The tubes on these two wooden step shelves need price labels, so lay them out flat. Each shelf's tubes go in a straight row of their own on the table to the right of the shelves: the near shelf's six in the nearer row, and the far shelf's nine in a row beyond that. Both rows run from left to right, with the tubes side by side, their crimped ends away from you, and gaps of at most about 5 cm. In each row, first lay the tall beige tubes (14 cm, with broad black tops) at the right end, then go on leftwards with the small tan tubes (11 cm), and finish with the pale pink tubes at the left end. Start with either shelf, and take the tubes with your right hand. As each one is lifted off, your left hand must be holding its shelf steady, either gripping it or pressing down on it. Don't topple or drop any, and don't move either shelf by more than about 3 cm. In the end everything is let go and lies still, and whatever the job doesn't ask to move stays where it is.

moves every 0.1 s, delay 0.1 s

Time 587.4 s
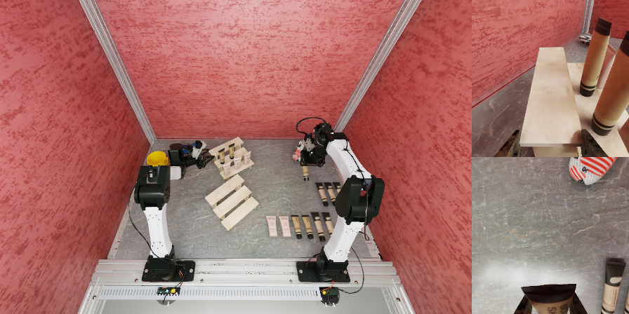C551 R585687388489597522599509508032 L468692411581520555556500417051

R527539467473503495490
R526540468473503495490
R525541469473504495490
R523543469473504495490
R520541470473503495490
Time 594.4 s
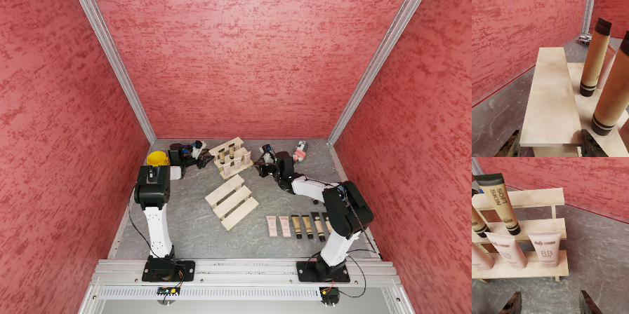C551 R524689396446540574582505558050 L468692411581520555556500417051

R453463519517499505500
R456462519515500505500
R468469514512501504500
R475479511508502503500
R478486509506502503500
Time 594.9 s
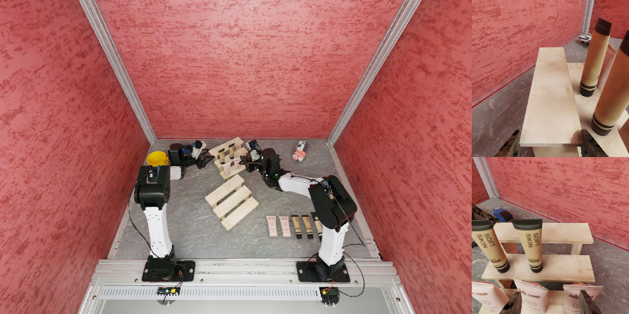C551 R510683401443531576580502560050 L468692411581520555556500417051

R477488509505502503500
R478489506505501502500
R483490504504501502500
R486491504504501502500
R487491504504501503500
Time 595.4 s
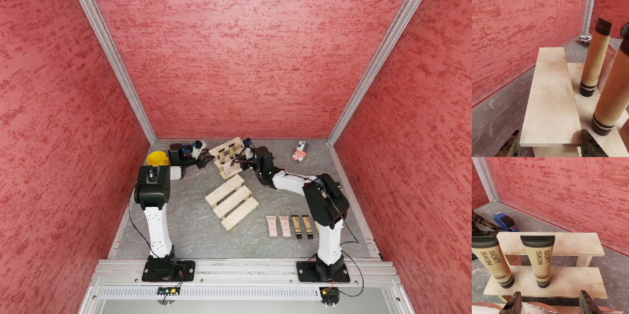C551 R503682403443530576580501559050 L468692411581520555556500417051

R486492504504501503500
R485493503504501503500
R484493503505500503500
R486491503505500503500
R489490502505500503500
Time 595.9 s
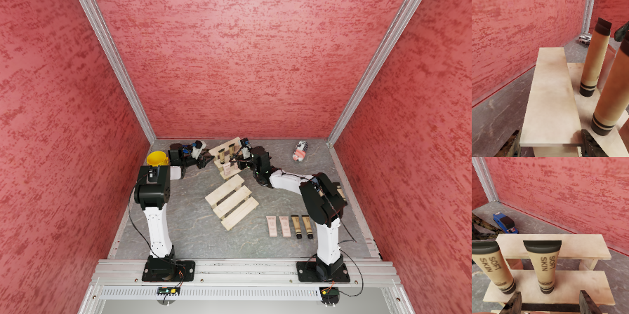C551 R500684404444531576581501559050 L468692411581520555556500417051

R491488502505501503500
R492487501505501503500
R492487501505500503500
R492488501505500503500
R493489501505500503500
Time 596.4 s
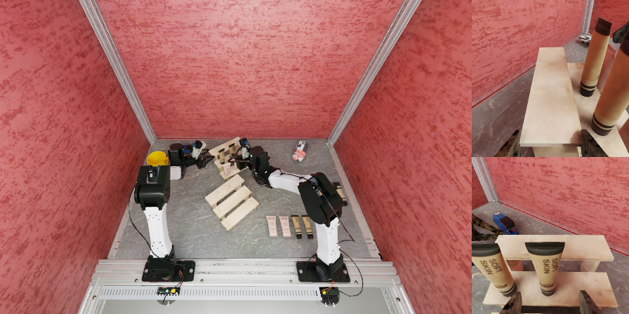C551 R499683404444531577581500559050 L468692411581520555556500417051

R495490501504500503500
R498493502503500502500
R500495502
R500498501
hold
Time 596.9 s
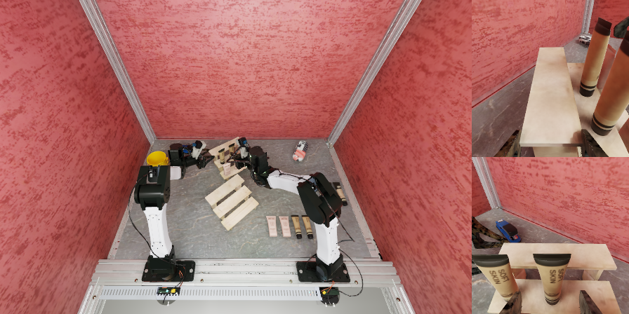C551 R498680405443526578581500559050 L468692411581520555556500417051

hold
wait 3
R497503505499501500500
R493505511
R490507515499502500500
R489510516
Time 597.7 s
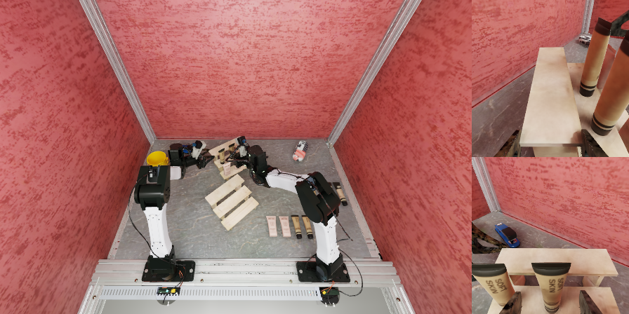C551 R496680407443524579581500558050 L468692411581520555556500417051

R491510512498502498500
R492509509498501498500
R495508504497501498500
R496507502
R497507499
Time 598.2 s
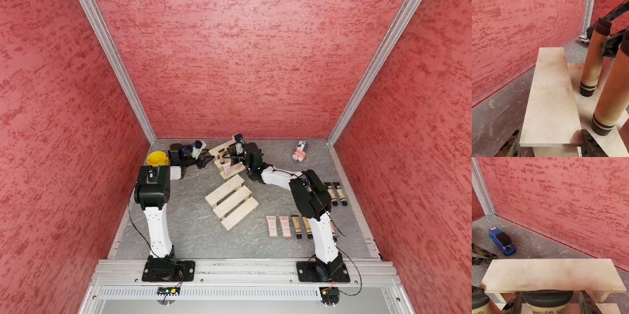C551 R493682413445524580582500557050 L468692411581520555556500417051

R498507499
R498507498498499499496
R498506498
R498506498498499499492
R498505498498499499494
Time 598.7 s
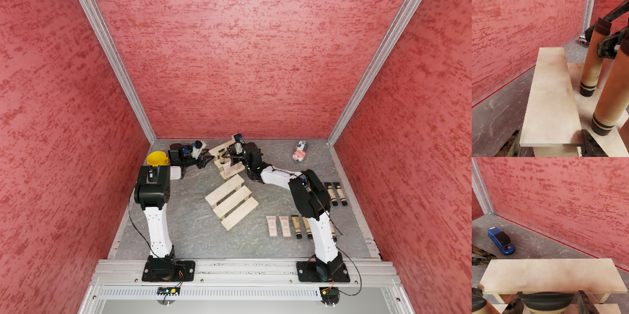C551 R493682413445525580582500557044 L468692411581520555556500417051

R498505498498499499479
R498503498499499499482
R498502498499500499490
R499502499499500499490
R499502499499500499490
